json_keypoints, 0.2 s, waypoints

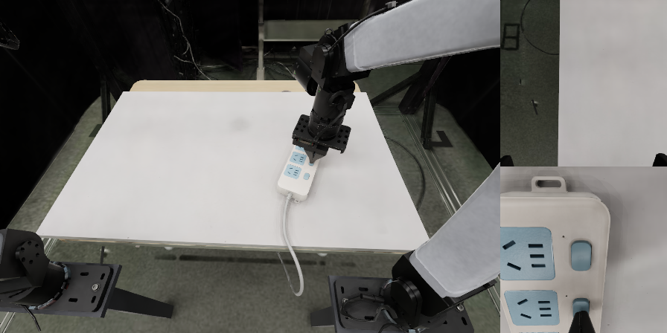R 279 -184 48, 0 0 -100, -37 -93 0, 0. L 267 342 312, 46 -1 -89, 1 -100 2, 95. Camera -48 -67 461, 59 5 -81, 5 -100 -2
{"right": {"points": [279.2, -184.2, 167.8, 283.0, -174.5, 47.8, 275.7, -193.1, 47.8]}, "left": {"points": [211.7, 343.8, 418.7, 267.6, 285.1, 313.3, 267.0, 399.7, 311.4]}}

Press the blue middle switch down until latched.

{"right": {"points": [280.2, -185.4, 145.2, 282.4, -176.2, 25.2, 275.2, -194.9, 25.3]}}
